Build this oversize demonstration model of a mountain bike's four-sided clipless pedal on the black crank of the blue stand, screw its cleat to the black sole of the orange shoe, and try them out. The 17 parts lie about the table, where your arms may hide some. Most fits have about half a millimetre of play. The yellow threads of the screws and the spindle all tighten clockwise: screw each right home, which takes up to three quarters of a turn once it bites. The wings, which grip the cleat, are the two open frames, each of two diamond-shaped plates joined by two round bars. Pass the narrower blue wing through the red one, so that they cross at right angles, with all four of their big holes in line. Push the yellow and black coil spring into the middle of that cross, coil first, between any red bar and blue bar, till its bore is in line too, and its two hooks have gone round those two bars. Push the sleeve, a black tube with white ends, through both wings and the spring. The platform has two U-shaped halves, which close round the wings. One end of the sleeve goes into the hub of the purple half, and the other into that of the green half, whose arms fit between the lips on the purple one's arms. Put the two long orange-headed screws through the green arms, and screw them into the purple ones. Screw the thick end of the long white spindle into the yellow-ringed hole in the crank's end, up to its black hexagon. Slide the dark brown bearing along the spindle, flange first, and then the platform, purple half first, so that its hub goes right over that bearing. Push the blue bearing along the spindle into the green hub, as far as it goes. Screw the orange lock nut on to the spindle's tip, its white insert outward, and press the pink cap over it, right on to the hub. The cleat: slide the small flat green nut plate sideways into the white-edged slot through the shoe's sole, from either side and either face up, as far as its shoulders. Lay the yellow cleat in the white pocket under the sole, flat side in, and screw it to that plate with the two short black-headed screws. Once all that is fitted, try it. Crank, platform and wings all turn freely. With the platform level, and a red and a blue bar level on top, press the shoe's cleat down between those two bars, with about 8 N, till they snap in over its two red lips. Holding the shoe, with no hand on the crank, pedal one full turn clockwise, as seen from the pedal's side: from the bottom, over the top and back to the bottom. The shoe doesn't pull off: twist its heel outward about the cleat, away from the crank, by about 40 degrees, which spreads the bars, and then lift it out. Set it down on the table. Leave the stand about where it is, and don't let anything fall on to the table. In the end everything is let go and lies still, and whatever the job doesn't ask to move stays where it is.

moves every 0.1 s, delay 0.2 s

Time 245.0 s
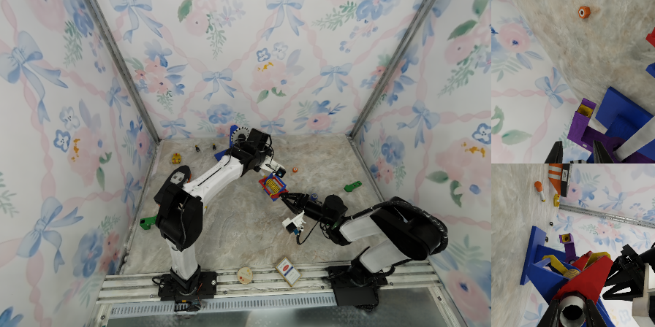C552 R536676350415507552484402487021 L521660387539567563449573455025

R501500505
R501499505
R501499505
R502499505
R502500505
R502500505
R502500505
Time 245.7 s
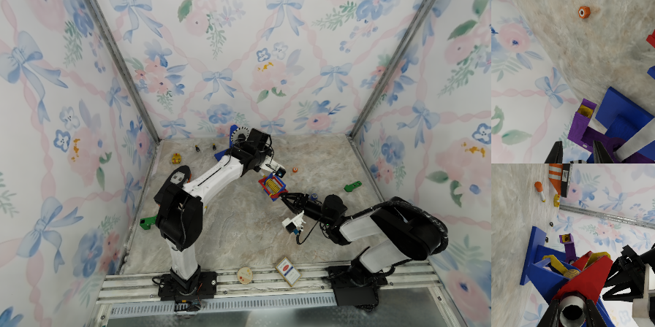C552 R536676350415507552484402487021 L521660387539567563449573455025

R500497502496503502490
R498495499493503503490
R498494498490504504490
R497493496489503505490
R498495497492502504490
R499497498495501503490
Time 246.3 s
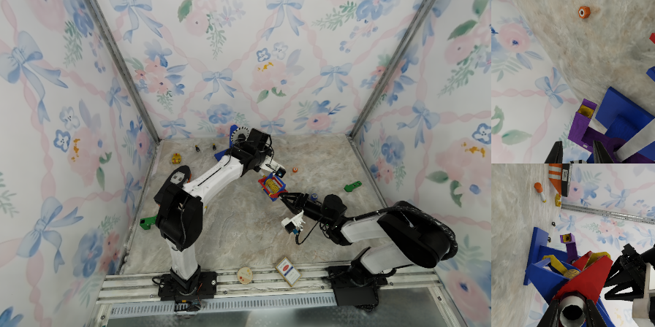C552 R536675350416510553484401493021 L521660387539567563449573455025

R500498498497500503490
R500499498
R500499498
R500499498
